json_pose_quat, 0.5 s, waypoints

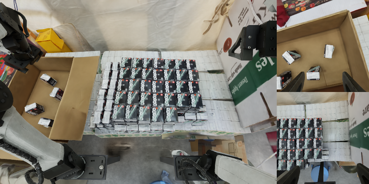R 275 -278 392, 46 0 -89, -2 -100 0, 94. L 378 469 202, 9 45 -89, 96 -29 -5, 63. Camera 44 3 642, 43 1 -90, 1 -100 -1
{"right": {"position": [0.275, -0.278, 0.392], "rotation": [0.000, 0.971, -0.010, 0.237], "gripper": 0.094}, "left": {"position": [0.378, 0.469, 0.202], "rotation": [0.158, -0.785, -0.574, -0.171], "gripper": 0.063}}

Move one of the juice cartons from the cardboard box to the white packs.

{"left": {"position": [0.398, 0.491, 0.057], "rotation": [0.144, -0.798, -0.546, -0.209], "gripper": 0.064}}
